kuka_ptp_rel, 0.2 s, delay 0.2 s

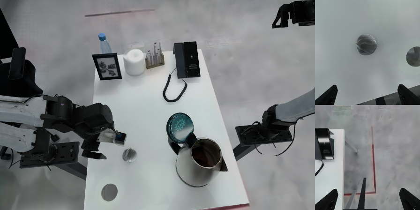R joints -13 76 99 -83 -6 -12, 278 -474 362, 49 0 -87, 0 -100 0, 95. L joints -85 68 36 -41 8 22, -2 195 107, -10 -31 -95, -95 31 0, 95. Camera -242 35 779, 50 -5 -86, -10 -99 0

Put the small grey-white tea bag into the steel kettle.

L: PTP_REL {A1 -0.39, A2 1.49, A3 -0.11, A4 1.79, A5 -0.03, A6 -0.33}
